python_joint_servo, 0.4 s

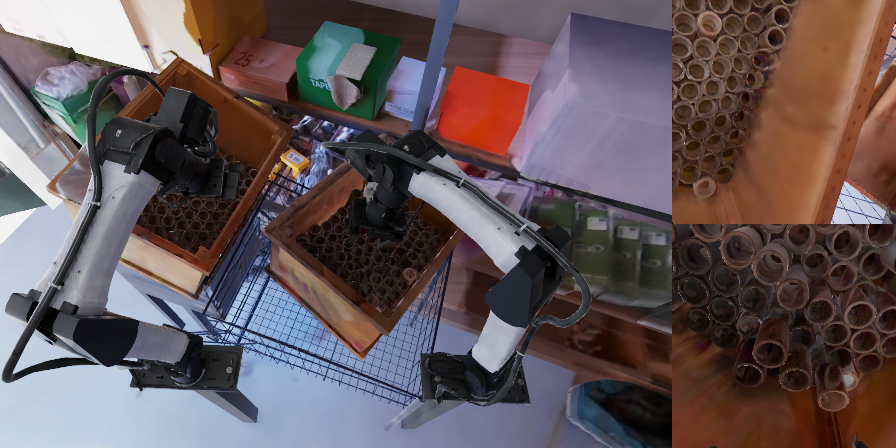R joints 44 101 103 -88 -12 43, 214 -54 1043, -9 22 -97, 1 -97 -23, 56. L joints -17 78 98 -85 -6 -15, 271 247 1129, 44 -1 -90, -2 -100 1, 92. Camera -179 0 1715, 54 1 -84, 4 -100 1
right.servo_j([0.762, 1.756, 1.801, -1.533, -0.214, 0.755])
right.gripper.move(0.056)
left.servo_j([-0.296, 1.360, 1.711, -1.482, -0.106, -0.253])
left.gripper.move(0.092)

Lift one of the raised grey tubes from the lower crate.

right.servo_j([0.843, 1.932, 1.836, -1.508, -0.304, 0.866])
right.gripper.move(0.055)
